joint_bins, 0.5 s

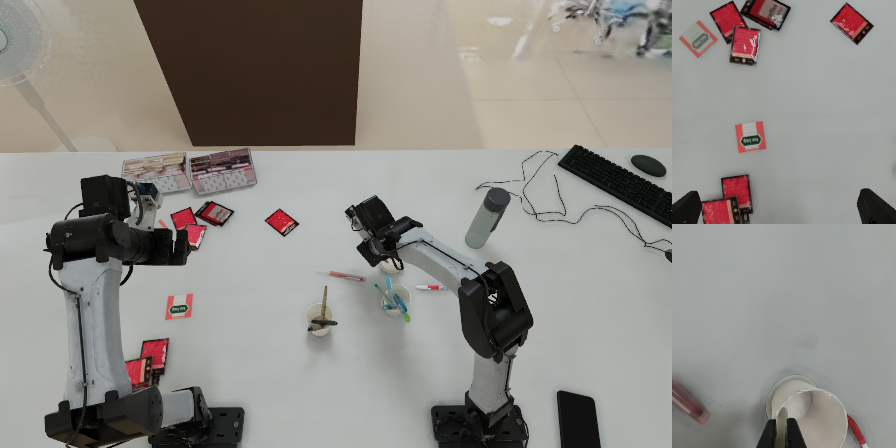R joints 32 109 83 -38 14 -12, 409 -104 101, 48 2 -88, 57 -77 30, 8. L joints 12 77 98 -84 7 11, 276 347 307, 46 -2 -89, -2 -100 1, 95. Camera -128 7 976, 57 -1 -82, -1 -100 0

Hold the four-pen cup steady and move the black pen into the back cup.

129 127 129 126 128 129 87 131 102 68 165 175 167 255
